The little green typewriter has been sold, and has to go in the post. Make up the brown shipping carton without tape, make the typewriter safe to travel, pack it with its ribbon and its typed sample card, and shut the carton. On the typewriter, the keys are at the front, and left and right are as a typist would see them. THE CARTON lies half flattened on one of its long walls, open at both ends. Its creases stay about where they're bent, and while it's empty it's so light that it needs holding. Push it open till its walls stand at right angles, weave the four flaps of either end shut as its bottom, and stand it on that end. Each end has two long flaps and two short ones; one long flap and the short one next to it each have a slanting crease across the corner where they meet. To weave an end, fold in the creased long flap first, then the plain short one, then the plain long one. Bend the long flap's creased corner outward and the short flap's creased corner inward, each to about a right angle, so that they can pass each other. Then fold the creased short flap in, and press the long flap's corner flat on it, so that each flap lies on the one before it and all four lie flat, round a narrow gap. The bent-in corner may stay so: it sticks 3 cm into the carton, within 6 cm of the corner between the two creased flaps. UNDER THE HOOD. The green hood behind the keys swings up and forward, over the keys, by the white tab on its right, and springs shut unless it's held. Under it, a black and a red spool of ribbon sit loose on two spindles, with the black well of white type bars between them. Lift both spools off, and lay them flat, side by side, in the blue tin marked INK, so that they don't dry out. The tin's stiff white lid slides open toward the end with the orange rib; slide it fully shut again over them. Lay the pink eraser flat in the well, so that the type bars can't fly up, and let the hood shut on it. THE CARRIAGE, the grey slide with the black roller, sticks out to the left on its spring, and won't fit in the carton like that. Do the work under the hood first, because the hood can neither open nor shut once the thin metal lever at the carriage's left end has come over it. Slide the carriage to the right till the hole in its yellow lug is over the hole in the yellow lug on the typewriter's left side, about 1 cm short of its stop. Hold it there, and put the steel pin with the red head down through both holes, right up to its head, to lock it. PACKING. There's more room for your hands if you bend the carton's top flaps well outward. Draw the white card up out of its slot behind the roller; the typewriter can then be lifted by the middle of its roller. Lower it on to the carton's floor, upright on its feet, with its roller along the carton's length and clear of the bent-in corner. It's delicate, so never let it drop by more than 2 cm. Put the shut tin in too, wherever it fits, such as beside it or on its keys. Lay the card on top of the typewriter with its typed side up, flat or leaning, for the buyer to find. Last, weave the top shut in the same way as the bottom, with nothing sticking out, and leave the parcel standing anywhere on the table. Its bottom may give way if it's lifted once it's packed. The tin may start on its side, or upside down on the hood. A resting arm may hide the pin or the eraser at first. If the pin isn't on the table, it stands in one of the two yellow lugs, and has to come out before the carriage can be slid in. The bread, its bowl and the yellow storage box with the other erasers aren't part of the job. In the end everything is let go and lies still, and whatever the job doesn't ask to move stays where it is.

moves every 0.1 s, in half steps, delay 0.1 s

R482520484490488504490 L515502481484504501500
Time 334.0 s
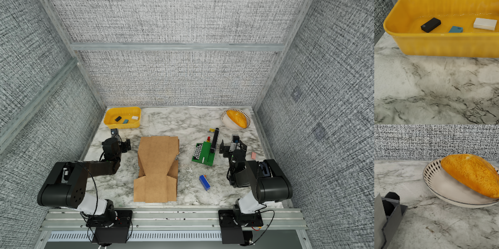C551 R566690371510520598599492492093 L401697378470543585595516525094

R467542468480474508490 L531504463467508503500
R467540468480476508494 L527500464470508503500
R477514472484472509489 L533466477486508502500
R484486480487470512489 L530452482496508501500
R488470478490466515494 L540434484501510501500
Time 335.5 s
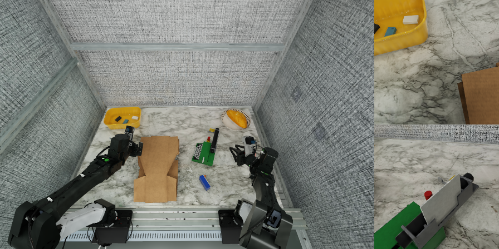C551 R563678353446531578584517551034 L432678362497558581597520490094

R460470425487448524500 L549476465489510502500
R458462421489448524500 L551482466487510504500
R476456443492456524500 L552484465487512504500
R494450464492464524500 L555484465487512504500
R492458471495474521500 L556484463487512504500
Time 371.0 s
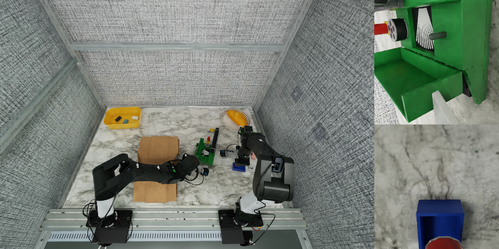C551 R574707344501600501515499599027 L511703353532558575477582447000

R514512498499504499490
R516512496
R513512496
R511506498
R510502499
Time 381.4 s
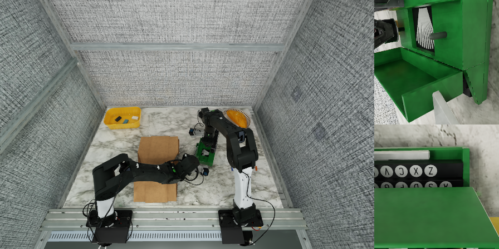C551 R533703374501600498528502596027 L511703353532558575477582447000

R499408479504498502490
R500410467506496503490
R500414456508494503490
R514424454510494505490
R527438456513494505490
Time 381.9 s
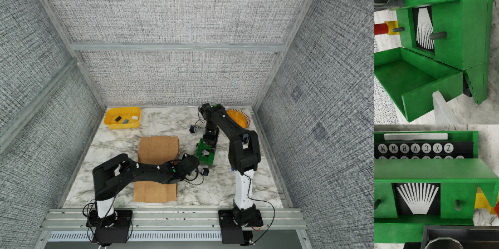C551 R534691368502600497527502596027 L511703353532558575477582447000

R542458455511492503490
R549470456511490503490
R558480462511492503490
R559486469513490505490
R557494473514490503490
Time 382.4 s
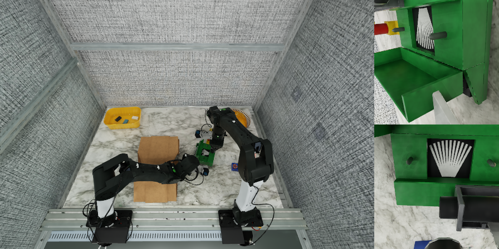C551 R543689357502600496524503597027 L511703353532558575477582447000

R557498476514490503490
R563504479517488503490
R568508482517486503490
R573514484516486502490
R571518485516488502490
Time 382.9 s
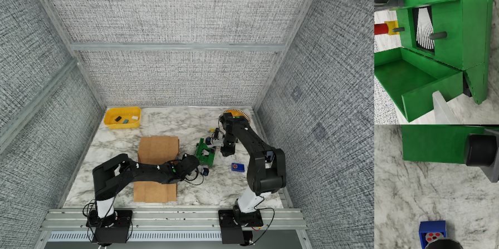C551 R557693350501600497521503598027 L511703353532558575477582447000

R571526491517484500490
R572530498517482500490
R559522507518482499490
R555522509516486499490
R548520504513490499490
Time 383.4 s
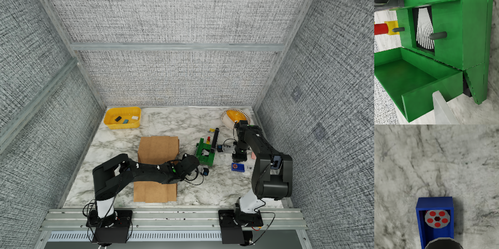C551 R571701346501600498516502599027 L511703353532558575477582447000

R547522497510494499490
R540520495510494499490
R525512501510494499490
R516512502508496500490
R513512502507498499490
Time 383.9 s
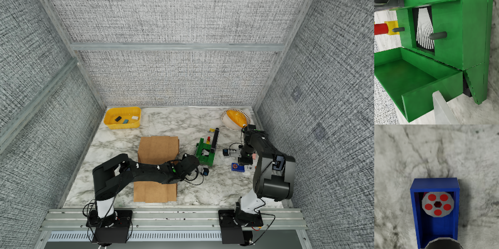C551 R577705344501600499515501599027 L511703353532558575477582447000

R511516498
R511516495503502500490
R510516496
R510516496503504500490
R510516493
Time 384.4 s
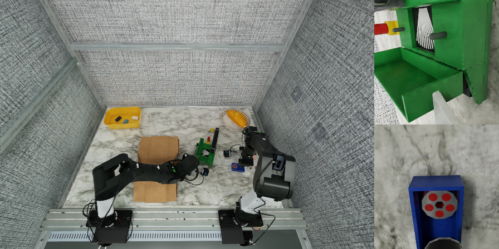C551 R579708343501600498516502599027 L511703353532558575477582447000

R510514496
R507508499
R506504503
R504502502
R504502502
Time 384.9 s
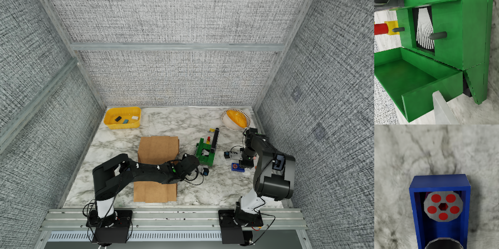C551 R579709342501600498517502599027 L511703353532558575477582447000

R503502500
hold
hold
R501496501
R500494503
